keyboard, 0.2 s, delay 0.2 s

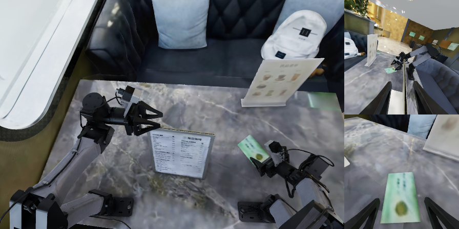R 324 807 206, -44 54 72, 85 -2 53, 92. L -80 533 248, 99 1 -12, -11 -34 -93, 46. Camera 847, -6 89 44, 100 6 0

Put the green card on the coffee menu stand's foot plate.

R> d1 w1 L> x1
